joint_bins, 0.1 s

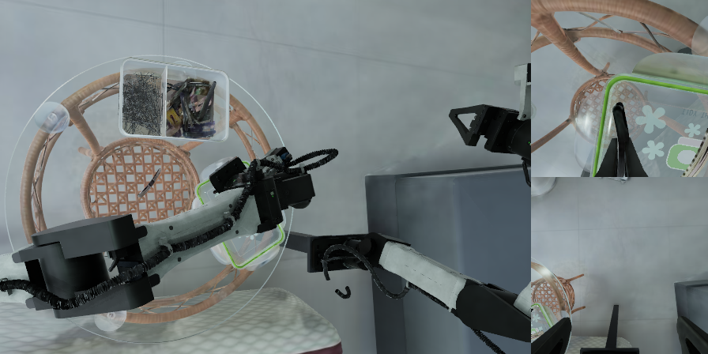R joints -13 77 99 -84 -6 -11, 274 -445 413, 47 0 -88, 0 -100 0, 94. L joints -75 139 116 -54 -7 -22, 160 -98 128, 19 -19 -96, -78 -63 -3, 7. Camera 142 202 898, 3 -44 -90, 1 -90 44

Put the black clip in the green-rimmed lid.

128 128 128 128 128 128 255 128 127 127 129 128 127 0
